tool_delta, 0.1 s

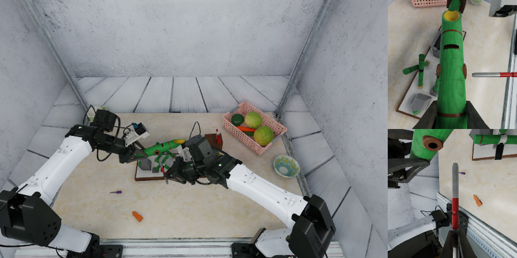R -96 648 337, -82 56 9, 57 82 2, 7. L -195 649 432, 70 69 17, 37 -14 -92, 34. Camera 881, 0 76 65, 100 0 0

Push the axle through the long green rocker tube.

R502482491507502495493 L500500500500500500466
